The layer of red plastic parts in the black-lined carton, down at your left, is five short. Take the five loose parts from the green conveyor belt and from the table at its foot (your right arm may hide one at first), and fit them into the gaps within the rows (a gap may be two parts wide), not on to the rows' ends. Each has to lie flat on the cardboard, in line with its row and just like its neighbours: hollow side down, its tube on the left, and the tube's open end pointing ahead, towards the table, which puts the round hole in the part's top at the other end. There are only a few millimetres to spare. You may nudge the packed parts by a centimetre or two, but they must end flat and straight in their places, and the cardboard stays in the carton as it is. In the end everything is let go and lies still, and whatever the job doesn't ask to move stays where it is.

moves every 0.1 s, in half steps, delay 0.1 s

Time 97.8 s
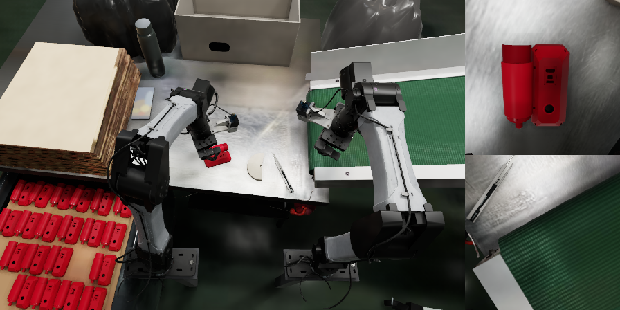C562 R565663347500597523551480584094 L481701362516599504534498406091

L499484506
L499484506
L499484509
L499484509
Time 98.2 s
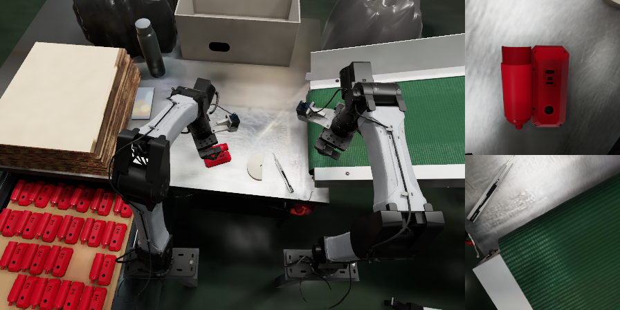C562 R565664347500597523551480584094 L481701361516599503534497406091

L499486509
L499490506
L496494502
L496496502
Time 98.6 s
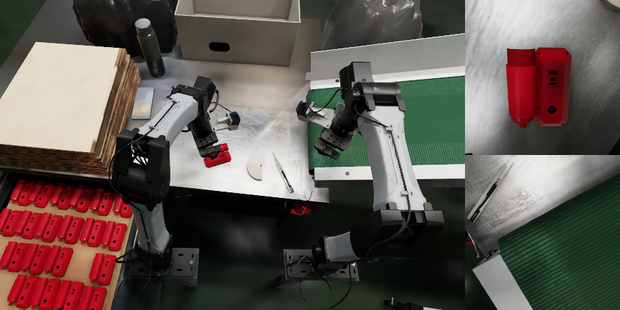C562 R565664347500597523551480584094 L481699362515599504534499406091

L497496501
L499496502
L499496502
hold
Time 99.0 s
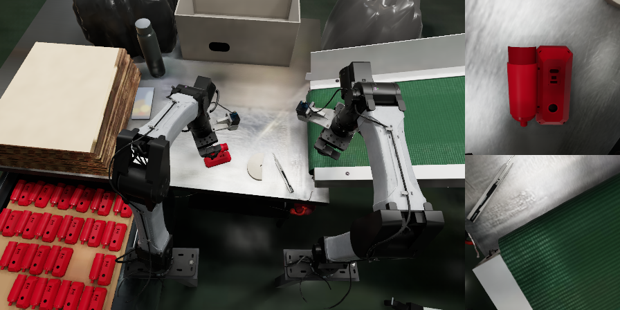C562 R565664347500597523551480584094 L481699362515599504534499406091

L502496501
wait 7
L503512502
L507526504
L512556507
L515580507499502502500
L513592501
L511592505
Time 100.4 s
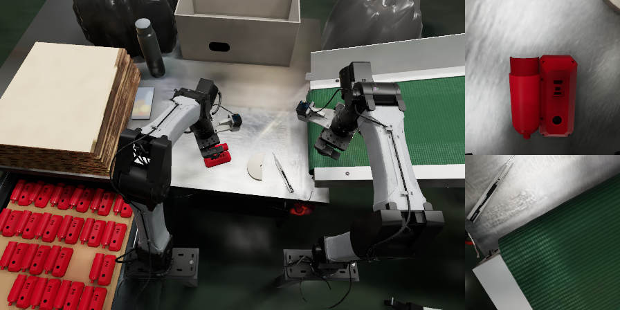C562 R565664347500597523551480584094 L483704363515599506532501405092

L507584504
L505574503
L503566499
L502560497494498501500
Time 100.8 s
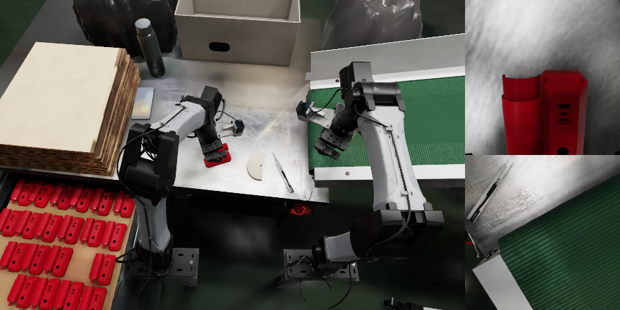C562 R565664347500597523551480584094 L485712365515599507532502405092

L500556496494498501500
L500556493492498502500
L499556490492498502500
L498558487492498502500
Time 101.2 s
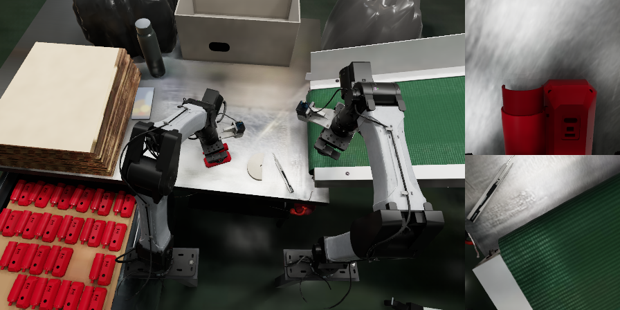C562 R565664347500597523551480584094 L485714366515599508532502405092

L500556486492498502500
L497550486492498502500
L497544486492498502500
L495540485491498504500
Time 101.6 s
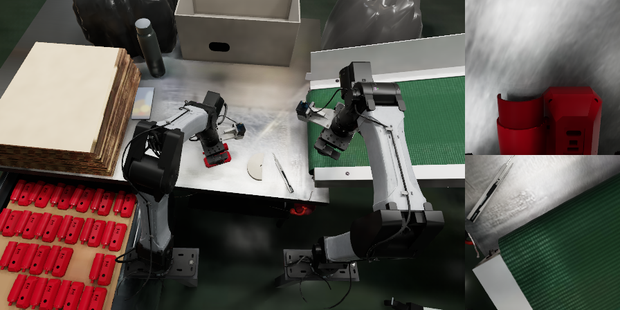C562 R565664347500597523551480584094 L486717366516598508532503405092

L496540483491498504500
L496540483491498504500
L493538484491498504500
L492534486491498504500
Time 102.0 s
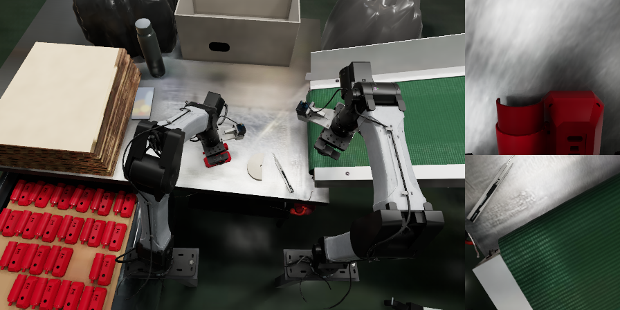C562 R565664347500597523551480584094 L486719365515599507532502405092

L495520490494498501500
L498506499
hold
L498502499
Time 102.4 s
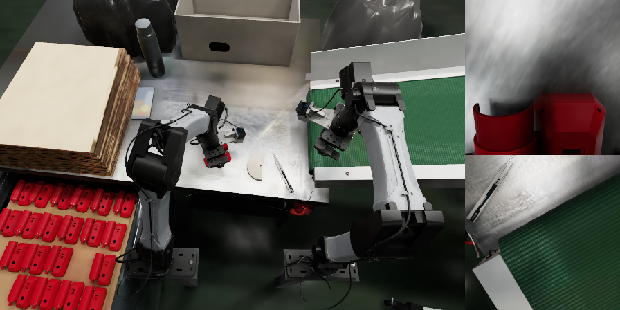C562 R565664347500597523551480584094 L486721364514599505532500405091

L497500498500500500490
L497498498498500499490
L498496496498500499468
L498496496497500501473
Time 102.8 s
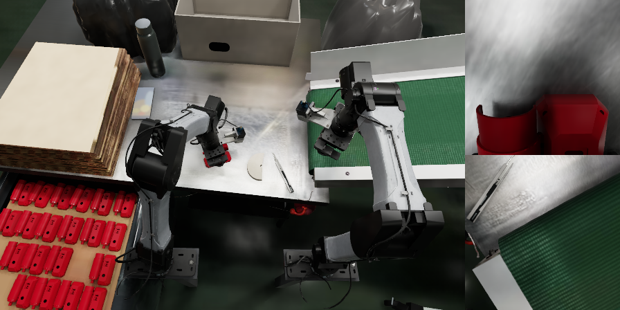C562 R565664347500597523551480584094 L486721365514599505532500405069

L498496496497500501486
L498496496498500499487
L498496496498500499487
L498496496
L498496496
L499482497
L499470497
L490436496498498499490
L485404502
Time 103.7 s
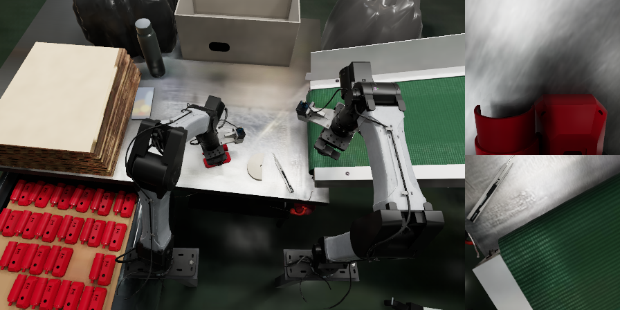C562 R565664347500597523551480584094 L485721363513599502532497405069

L444402507506488499490
L399414510508480498490
L362446502506474499490
L352474493502474501490
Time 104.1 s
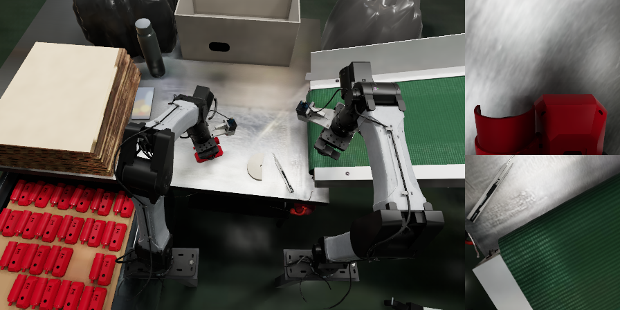C562 R565664347500597523551480584094 L475710365513599505540499408069

L357490484499476502490
L361488484502478501490
L365482475506478501490
L366478462508476503490
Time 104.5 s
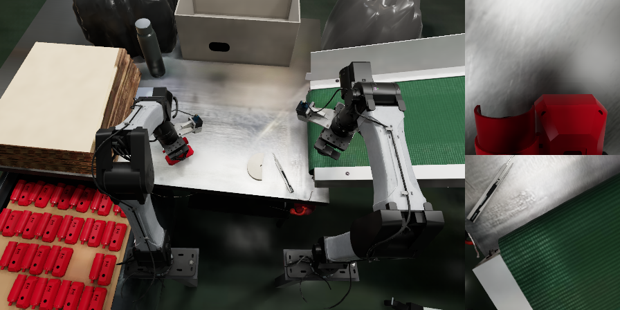C562 R565664347500597523551480584094 L447711362512599503559496419069

L379476437508476503490
L390474422508476503490
L409474404510476504490
L423474393510476504490
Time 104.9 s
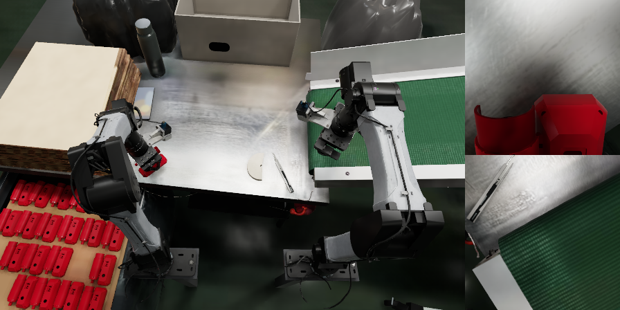C562 R565664347500597523551480584094 L430710350511599504571495430069

L434478383510478504490
L439482382508478505490
L438490379507478504490
L438496379505480503490
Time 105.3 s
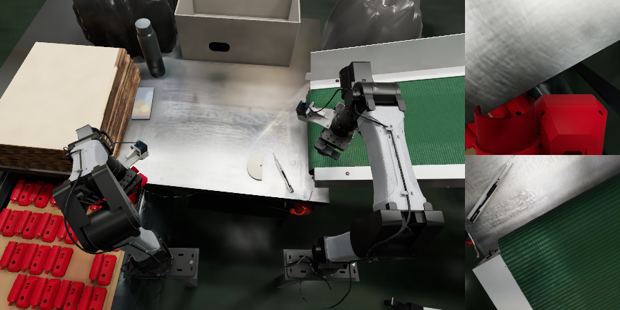C562 R565664347500597523551480584094 L417708327508599509584498446069

L433504381505480503490
L431510384505482503490
L426516388506484501490
L422520395508486503490
